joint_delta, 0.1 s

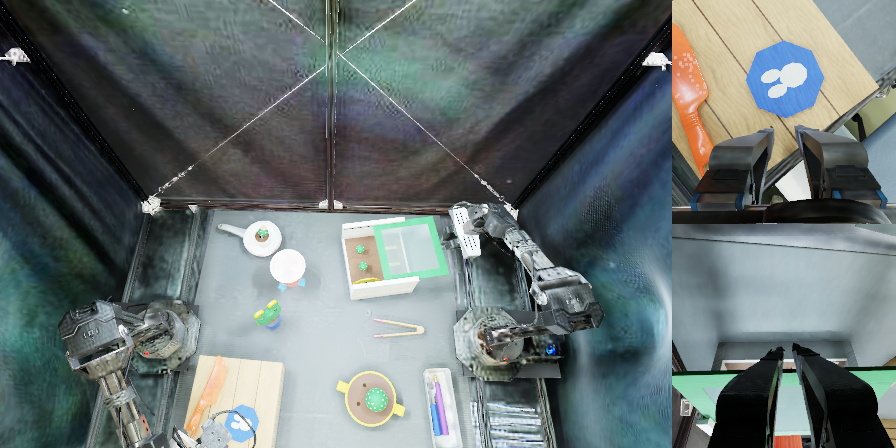R joints -79 -8 36 20 62 82, 266 -340 99, -5 30 -95, -99 -17 0, 5. L joints -63 7 14 25 80 -121, -264 242 122, 34 -28 -90, -65 -76 -1, 17. Camera -210 -10 1220, 43 -1 -90, 2 -100 2

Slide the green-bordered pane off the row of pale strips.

R553502497505483552501 L500500500500500500499
